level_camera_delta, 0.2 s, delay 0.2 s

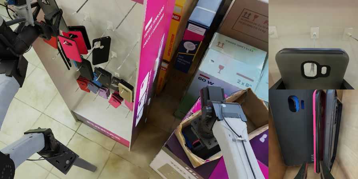R 244 716 161, 13 99 -1, 45 -7 -89, 22. L -266 453 500, 43 0 90, 90 0 -43, 77. Camera 809, 0 90 44, 100 0 0

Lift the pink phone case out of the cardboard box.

R500507499498500500499 L503502506500500500485
